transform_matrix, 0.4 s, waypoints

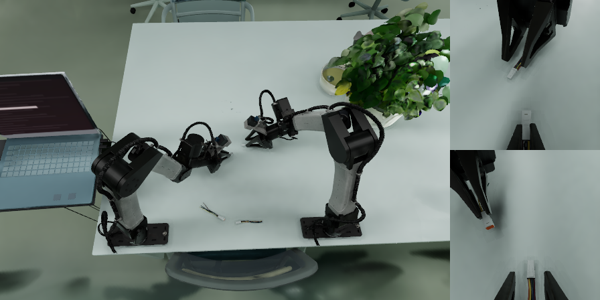R 340 -73 29, -5 82 -57, 99 -4 -13, 29. L 281 17 37, 35 -80 -48, -90 -43 6, 8. Camera -127 43 858, 46 -2 -89, -4 -100 0
right matrix: 0.133 0.990 -0.045 0.340 0.574 -0.039 0.818 -0.073 0.808 -0.135 -0.574 0.029; gripper: 0.029
left matrix: 0.260 -0.899 0.353 0.281 -0.410 -0.433 -0.803 0.017 0.874 0.064 -0.481 0.037; gripper: 0.008

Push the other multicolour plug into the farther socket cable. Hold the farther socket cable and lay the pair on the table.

right matrix: 0.158 0.985 -0.069 0.341 0.582 -0.036 0.812 -0.071 0.798 -0.169 -0.579 0.016; gripper: 0.028
left matrix: 0.254 -0.899 0.356 0.282 -0.407 -0.433 -0.804 0.018 0.877 0.060 -0.476 0.036; gripper: 0.000
